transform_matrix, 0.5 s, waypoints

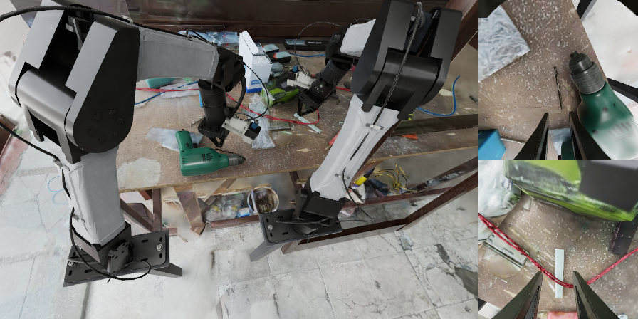R 352 -346 44, 12 11 -99, 56 -83 -2, 45. L 257 -45 48, -9 -12 -99, -85 53 1, 31. Camera -95 15 525, 50 -18 -85, -19 -98 9
right matrix: 0.821 0.559 0.119 0.352 0.549 -0.829 0.106 -0.346 0.158 -0.021 -0.987 0.044; gripper: 0.045
left matrix: -0.526 -0.846 -0.090 0.257 -0.837 0.534 -0.119 -0.045 0.149 0.013 -0.989 0.048; gripper: 0.031

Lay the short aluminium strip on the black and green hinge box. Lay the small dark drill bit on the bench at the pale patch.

right matrix: 0.821 0.558 0.118 0.356 0.548 -0.829 0.106 -0.348 0.157 -0.022 -0.987 0.017; gripper: 0.044
left matrix: -0.526 -0.845 -0.096 0.252 -0.835 0.535 -0.130 -0.052 0.161 0.012 -0.987 0.018; gripper: 0.030
